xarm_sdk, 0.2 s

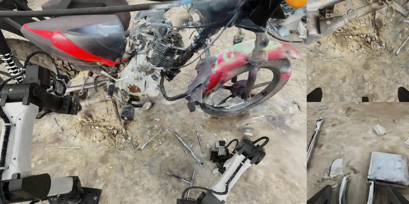R 381 -457 20, 83 11 -55, 14 -99 1, 67. L 273 325 499, 50 0 -87, 1 -100 0, 94. Camera -111 -57 1040, 64 4 -76, 10 -99 3
right.set_servo_cartesian([380.8, -457.3, 20.0, 178.6, -56.5, 9.0])
right.set_gripper_position(604)
left.set_servo_cartesian([272.9, 325.4, 499.4, 179.9, -29.9, 0.5])
left.set_gripper_position(850)

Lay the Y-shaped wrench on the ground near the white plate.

right.set_servo_cartesian([379.4, -457.9, 18.4, 179.0, -56.0, 8.4])
right.set_gripper_position(617)
left.set_servo_cartesian([272.9, 325.3, 499.5, 179.9, -29.9, 0.5])
